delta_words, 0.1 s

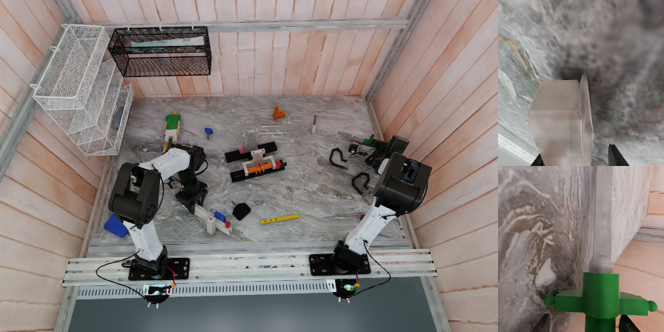R 500 930 608, 12 60 79, 17 -80 58, 52. L -206 938 353, 7 92 -39, 55 29 78, 42. Camera 966, -1 87 49, 100 1 0

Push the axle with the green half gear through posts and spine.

R right 8 up 9 away 13 tipaway 3 tipright 3 open 1 L left 1 up 2 near 7 tipnear 2 open 1
